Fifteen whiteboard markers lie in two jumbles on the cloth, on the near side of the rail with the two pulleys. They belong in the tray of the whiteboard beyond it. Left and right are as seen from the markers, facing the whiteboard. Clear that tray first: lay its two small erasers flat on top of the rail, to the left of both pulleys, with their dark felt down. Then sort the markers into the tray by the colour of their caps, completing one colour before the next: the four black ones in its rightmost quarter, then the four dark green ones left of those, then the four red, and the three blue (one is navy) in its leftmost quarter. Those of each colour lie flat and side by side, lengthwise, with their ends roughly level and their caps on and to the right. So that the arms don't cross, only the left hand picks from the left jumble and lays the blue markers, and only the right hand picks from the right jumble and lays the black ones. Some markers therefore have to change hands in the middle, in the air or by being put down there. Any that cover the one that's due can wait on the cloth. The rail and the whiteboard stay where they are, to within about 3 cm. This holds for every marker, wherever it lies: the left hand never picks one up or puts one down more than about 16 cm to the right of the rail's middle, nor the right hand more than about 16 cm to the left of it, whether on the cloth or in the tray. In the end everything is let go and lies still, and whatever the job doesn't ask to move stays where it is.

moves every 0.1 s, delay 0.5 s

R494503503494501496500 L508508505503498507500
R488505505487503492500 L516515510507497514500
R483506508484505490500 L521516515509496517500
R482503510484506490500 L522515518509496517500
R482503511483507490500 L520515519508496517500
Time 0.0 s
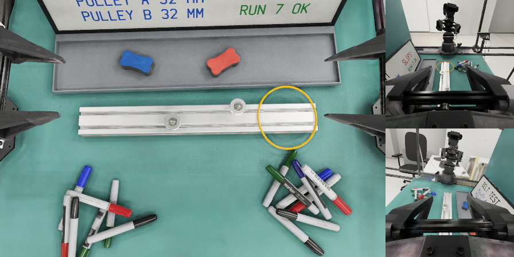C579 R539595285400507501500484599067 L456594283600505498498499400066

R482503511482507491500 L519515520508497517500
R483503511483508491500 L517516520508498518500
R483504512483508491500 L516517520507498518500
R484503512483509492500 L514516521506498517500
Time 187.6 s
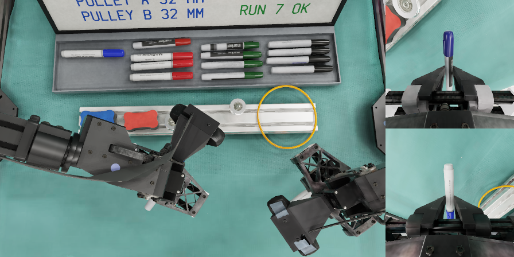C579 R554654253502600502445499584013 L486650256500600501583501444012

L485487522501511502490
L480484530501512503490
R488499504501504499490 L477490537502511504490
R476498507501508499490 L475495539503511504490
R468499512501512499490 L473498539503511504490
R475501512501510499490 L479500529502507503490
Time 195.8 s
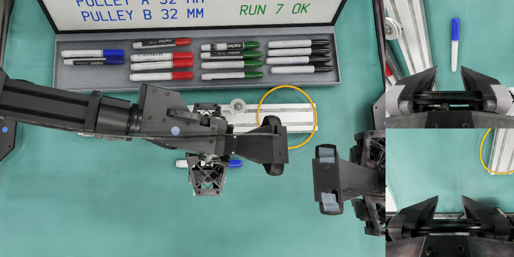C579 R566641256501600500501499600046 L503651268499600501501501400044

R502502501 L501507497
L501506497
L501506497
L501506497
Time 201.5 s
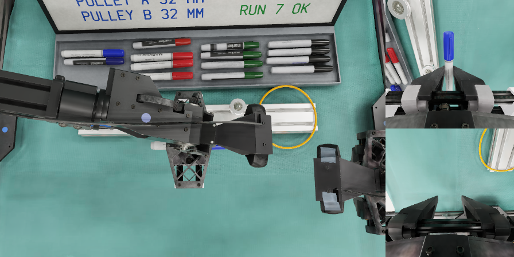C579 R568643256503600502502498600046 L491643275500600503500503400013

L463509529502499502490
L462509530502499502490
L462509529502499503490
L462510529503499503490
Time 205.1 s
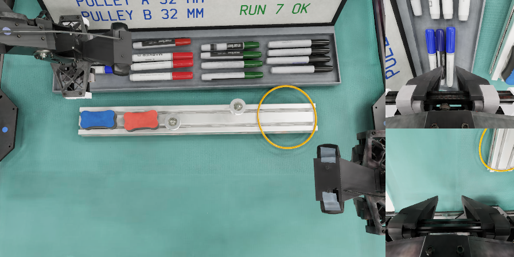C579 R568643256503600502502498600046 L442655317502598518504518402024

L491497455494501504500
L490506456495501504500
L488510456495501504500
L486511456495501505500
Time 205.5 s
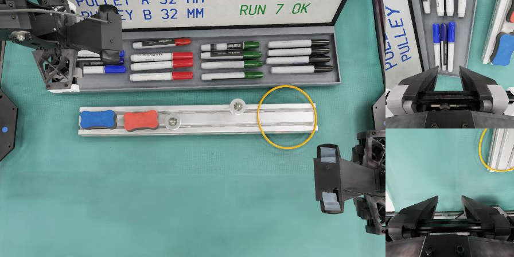C579 R568643256503600502502498600046 L441640310502599514504514401044

L486511457495500506500
L486512458496500506500
L486512458496501506500
L486511461497501506500
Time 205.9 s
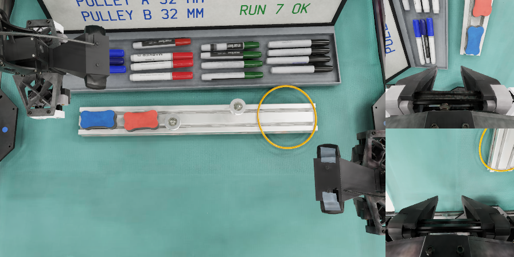C579 R568643256503600502502498600046 L440638297504599510504510401044

L488511473498501506500
L489511478499501506500
L490512481499500506500
L490511481499500505500
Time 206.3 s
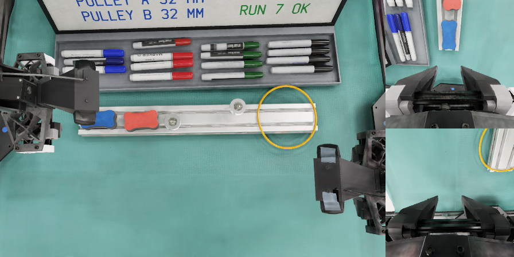C579 R568643256503600502502498600046 L437638280504600504504504400044

L491511483499500505500
L492512487500500505500
L493512490500500505500
L493512492501501505500
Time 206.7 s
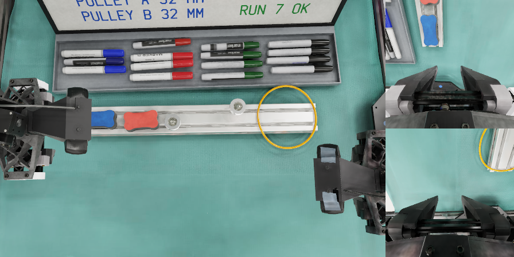C579 R568643256503600502502498600046 L435637272504600501504501400044

L493512492501500505500
L493512492501500506500
L493512492501500506500
L494512495501500505500
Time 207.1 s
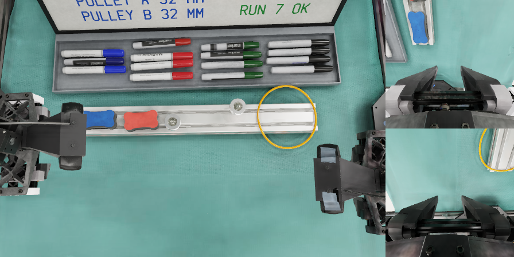C579 R568643256503600502502498600046 L434637268504600500504499400044

L495512498502501505500
L496512500502501505500
L496512501502500506500
L496512501502500506500
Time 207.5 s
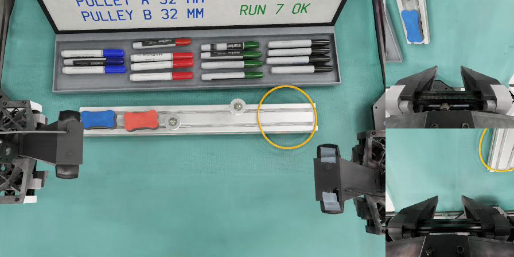C579 R568643256503600502502498600046 L433637265504600498504498400044

L496512501502500506500
L497509501501500504500
L497505501
L498503501
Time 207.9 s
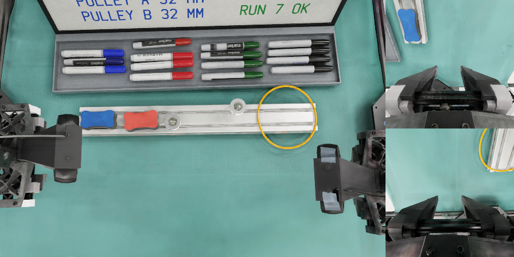C579 R568643256503600502502498600046 L433638264503600499503498400044

L498502501
hold
hold
hold
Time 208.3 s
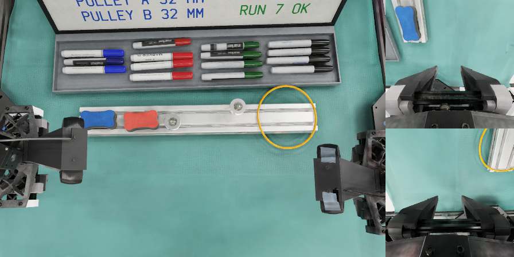C579 R568643256503600502502498600046 L432640264500600500503500400044

hold
hold
hold
hold
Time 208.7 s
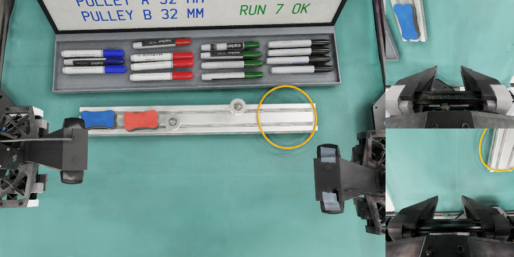C579 R568643256503600502502498600046 L432640264499600500504500400044

hold
hold
hold
hold
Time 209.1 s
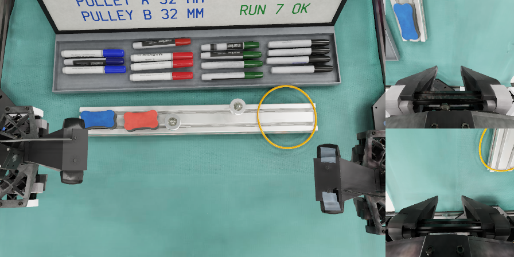C579 R568643256503600502502498600046 L432640264499600500503500400044

hold
hold
hold
hold
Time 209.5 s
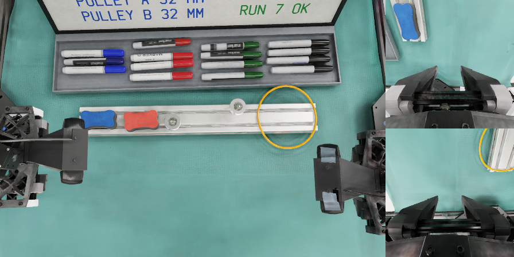C579 R568643256503600502502498600046 L432640264499600500503500400044

done
